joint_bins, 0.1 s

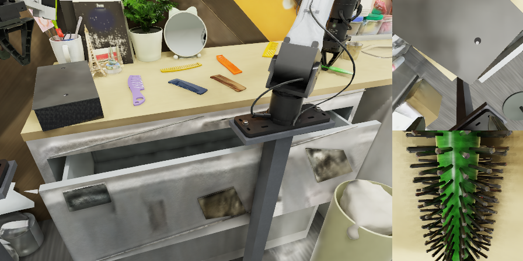R joints -54 118 81 -52 0 -80, 224 -615 13, 1 -1 -100, 45 -89 1, 8. L joints -38 71 63 -77 1 8, 159 181 153, 5 -5 -100, -73 -69 0, 58. Camera -386 9 302, 79 -26 -56, -31 -95 -1

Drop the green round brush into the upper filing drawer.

128 128 129 127 128 129 0 128 128 128 128 128 128 163
